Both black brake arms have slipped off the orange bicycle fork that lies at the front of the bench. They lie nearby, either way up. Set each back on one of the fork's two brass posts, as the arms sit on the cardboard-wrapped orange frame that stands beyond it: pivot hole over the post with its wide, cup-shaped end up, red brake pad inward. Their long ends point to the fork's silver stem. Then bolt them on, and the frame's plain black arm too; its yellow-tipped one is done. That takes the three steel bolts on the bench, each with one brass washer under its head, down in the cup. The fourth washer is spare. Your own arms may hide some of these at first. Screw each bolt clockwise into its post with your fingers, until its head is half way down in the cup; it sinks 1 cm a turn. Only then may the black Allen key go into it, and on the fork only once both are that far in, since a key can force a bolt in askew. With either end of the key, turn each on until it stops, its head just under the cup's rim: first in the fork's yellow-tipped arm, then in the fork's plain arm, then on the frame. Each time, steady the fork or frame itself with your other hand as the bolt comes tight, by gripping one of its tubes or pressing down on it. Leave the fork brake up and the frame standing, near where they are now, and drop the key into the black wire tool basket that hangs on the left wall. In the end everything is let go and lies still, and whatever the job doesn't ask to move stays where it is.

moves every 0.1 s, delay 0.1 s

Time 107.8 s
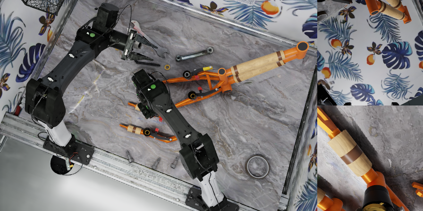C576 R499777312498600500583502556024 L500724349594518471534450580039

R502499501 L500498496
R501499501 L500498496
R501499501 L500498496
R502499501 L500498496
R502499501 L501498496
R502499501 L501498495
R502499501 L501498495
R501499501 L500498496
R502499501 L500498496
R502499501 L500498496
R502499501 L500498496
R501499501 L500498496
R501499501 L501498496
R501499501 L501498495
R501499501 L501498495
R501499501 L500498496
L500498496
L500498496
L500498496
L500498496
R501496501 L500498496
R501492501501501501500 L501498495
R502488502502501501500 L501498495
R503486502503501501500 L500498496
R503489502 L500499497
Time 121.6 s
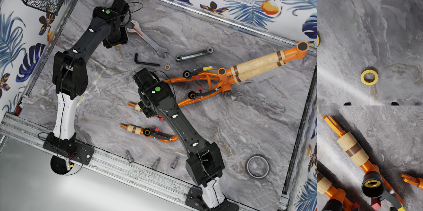C576 R499766313495600508583500555032 L459783386497599510596500529039

L498524502
L498520502
L498516502
L498515502
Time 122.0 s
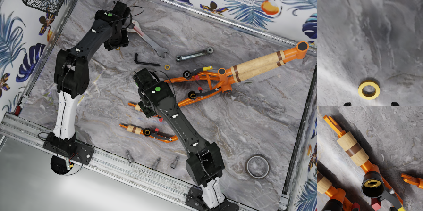C576 R499766313495600508583500555032 L459789386497599510596500529039

L497512502
L497513501
L496514500
L496514500
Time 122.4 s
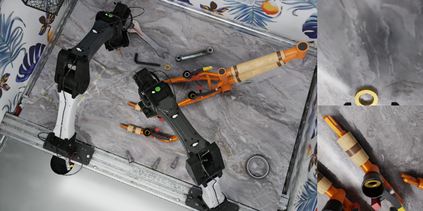C576 R499766313495600508583500555032 L459791387497599511596500529039

L495512499
L495509499
L495508499
L495507499
